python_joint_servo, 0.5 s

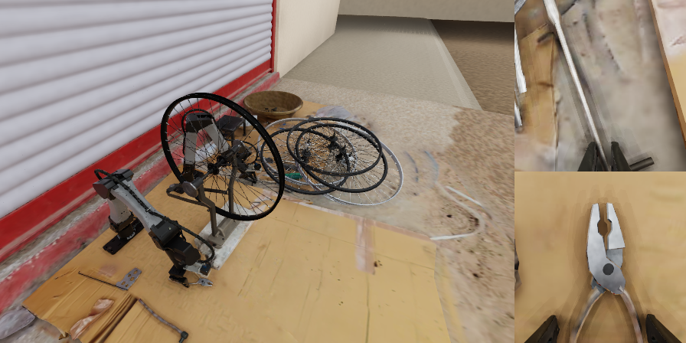R joints -4 110 69 -35 -3 -11, 396 -228 13, 25 3 -97, 13 -99 0, 73. L joints 40 104 38 14 20 31, 330 409 -8, 67 11 -74, 6 -99 -9, 14. Camera 837 -520 887, -37 70 -61, 88 47 0
right.servo_j([-0.065, 1.925, 1.212, -0.607, -0.048, -0.196])
right.gripper.move(0.073)
left.servo_j([0.693, 1.810, 0.664, 0.242, 0.354, 0.539])
left.gripper.move(0.014)

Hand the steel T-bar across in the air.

right.servo_j([-0.060, 1.931, 1.224, -0.638, -0.041, -0.192])
left.servo_j([0.717, 1.791, 0.686, 0.107, 0.398, 0.532])
left.gripper.move(0.010)
